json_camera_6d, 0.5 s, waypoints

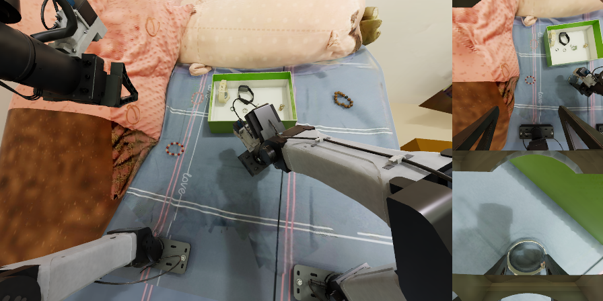R 85 23 588, -14 14 98, 79 -58 19, 59. L -217 -108 357, 16 -1 99, 98 12 -16, 92. Camera 565, -8 -43 -90
{"right": {"position": [0.085, 0.023, 0.588], "rotation": [-0.600, -0.800, 0.025, 0.787, -0.585, 0.195], "gripper": 0.059}, "left": {"position": [-0.217, -0.108, 0.357], "rotation": [0.120, -0.992, -0.028, 0.980, 0.123, -0.159], "gripper": 0.092}}

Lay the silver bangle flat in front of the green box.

{"right": {"position": [0.081, 0.022, 0.588], "rotation": [-0.606, -0.795, 0.013, 0.779, -0.590, 0.213], "gripper": 0.054}, "left": {"position": [-0.217, -0.108, 0.357], "rotation": [0.120, -0.992, -0.028, 0.980, 0.123, -0.159], "gripper": 0.092}}
